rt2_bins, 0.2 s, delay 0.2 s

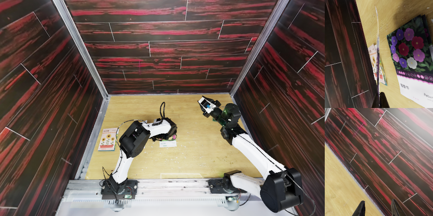R 377 -165 332, 86 51 -3, 41 -66 63, 34. L 306 183 109, 39 80 -46, -23 -40 -89, 3. Camera -126 50 892, 63 1 -78, -1 -100 -2

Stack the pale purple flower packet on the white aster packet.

0 128 128 127 128 129 128 157 127 130 119 124 129 131 255
